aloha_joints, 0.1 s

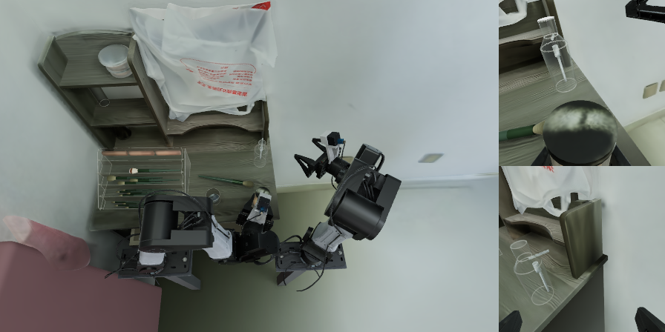R joints -35 87 25 18 -75 -36, 308 -244 114, 70 69 -17, 68 -72 -12, 93. L joints -89 110 30 42 -69 -26, 165 -88 55, 94 -27 -22, -31 -94 -17, 44. Camera -148 -31 858, 48 -3 -88, -4 -100 1
[-1.550, 1.917, 0.525, 0.737, -1.198, -0.451, 0.46, -0.608, 1.524, 0.441, 0.321, -1.316, -0.628, 0.99]

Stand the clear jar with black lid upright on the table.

[-1.561, 1.992, 0.546, 0.908, -1.264, -0.502, 0.42, -0.608, 1.524, 0.441, 0.321, -1.316, -0.628, 1.00]
